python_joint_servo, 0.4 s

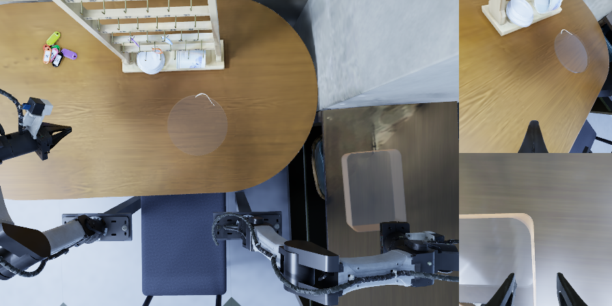R joints -91 104 87 -63 -4 -4, 3 -606 119, 7 -17 -98, -100 -5 -6, 44. L joints 29 93 70 -72 47 62, 290 251 151, 30 -68 -67, -58 -69 43, 0. Camera 241 -169 1104, -2 -1 -100, -1 -100 1
right.servo_j([-1.595, 1.811, 1.510, -1.102, -0.070, -0.064])
right.gripper.move(0.044)
left.servo_j([0.513, 1.628, 1.213, -1.265, 0.827, 1.086])
left.gripper.move(0.000)

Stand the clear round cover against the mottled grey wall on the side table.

right.servo_j([-1.236, 1.593, 1.355, -1.294, 0.060, 0.179])
right.gripper.move(0.050)
